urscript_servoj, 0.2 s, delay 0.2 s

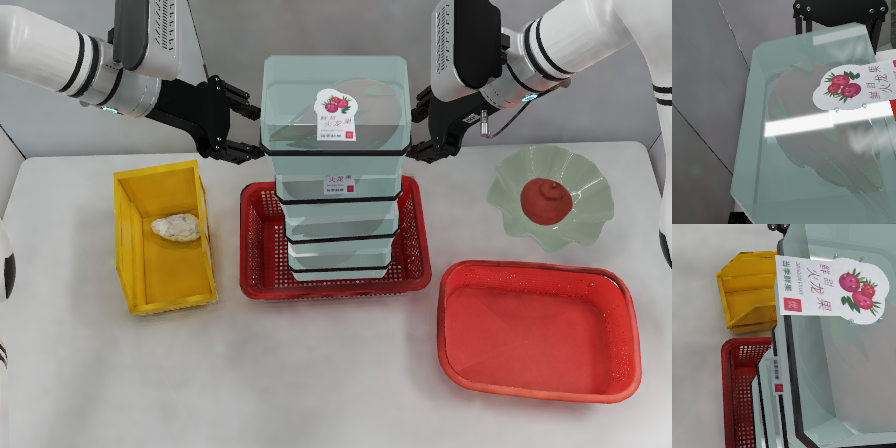R joints 73 82 -76 -66 -111 -108 128, 448 -89 396, 24 46 -86, 97 -6 23, 38. L joints -64 -84 63 64 108 108 -116, 449 102 399, 22 -64 -74, -97 -6 -24, 38. Camera -3 3 967, 50 0 -87, 0 -100 -1
servoj([1.2772, 1.4345, -1.3275, -1.1570, -1.9293, -1.8918, 2.2391]) # right
rq_move(99) # right
servoj([-1.1254, -1.4656, 1.1023, 1.1091, 1.8901, 1.8922, -2.0269]) # left
rq_move(100) # left

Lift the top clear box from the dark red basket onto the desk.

servoj([1.1333, 1.4751, -1.2545, -1.7919, -1.7100, -2.0478, 2.7204]) # right
rq_move(101) # right
servoj([-0.8025, -1.5323, 0.9543, 1.7026, 1.5935, 2.0300, -2.3304]) # left
rq_move(105) # left
